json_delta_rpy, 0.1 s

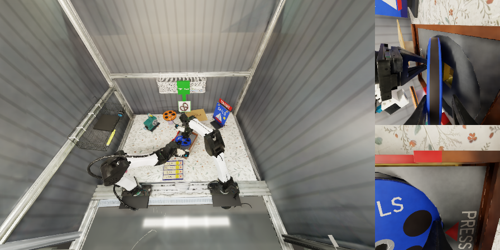R 397 -47 87, 11 16 -98, 87 -50 2, 0. L 301 5 116, 75 -41 -52, -46 24 -86, 31. Camera -135 -67 901, 63 1 -78, -2 -100 -2

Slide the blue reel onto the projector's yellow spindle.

{"left": {"position": {"x": 0.6, "y": -0.2, "z": -0.4}}}
